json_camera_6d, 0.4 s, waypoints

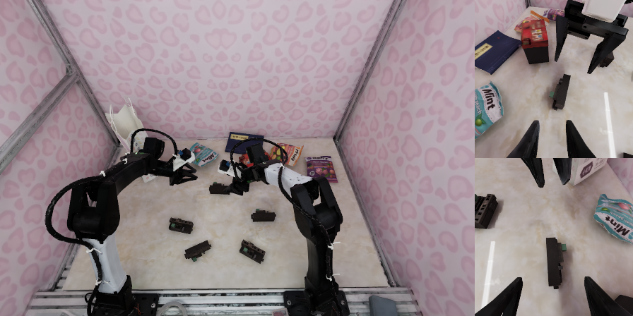R -37 98 943, -74 30 61, 13 -82 56, 73. L -176 66 930, 83 21 52, 22 73 -65, 33. Camera 880, -1 -65 -76
{"right": {"position": [-0.037, 0.098, 0.943], "rotation": [-0.664, -0.488, -0.567, 0.130, -0.821, 0.555], "gripper": 0.073}, "left": {"position": [-0.176, 0.066, 0.930], "rotation": [0.518, -0.649, -0.557, 0.219, 0.731, -0.647], "gripper": 0.033}}

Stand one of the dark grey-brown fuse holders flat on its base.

{"right": {"position": [-0.041, 0.125, 0.950], "rotation": [-0.632, -0.547, -0.549, 0.079, -0.750, 0.656], "gripper": 0.073}, "left": {"position": [-0.176, 0.066, 0.930], "rotation": [0.518, -0.641, -0.567, 0.217, 0.739, -0.638], "gripper": 0.032}}
